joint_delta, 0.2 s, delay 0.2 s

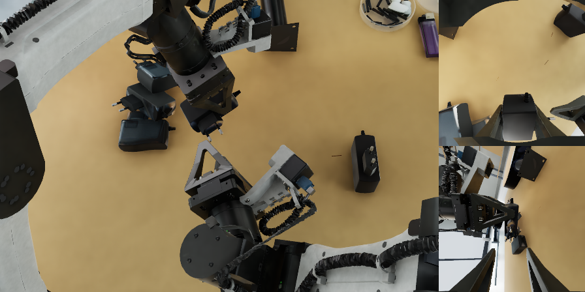R joints 78 113 47 42 59 93, 230 75 98, 94 28 -21, -11 -35 -93, 48. L joints -28 119 98 -69 20 33, 328 74 93, -14 -30 -94, -85 -45 27, 43. Camera -4 0 701, 38 10 -92, 3 -99 -10

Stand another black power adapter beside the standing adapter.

R465538549492494505501 L500500500500500500496
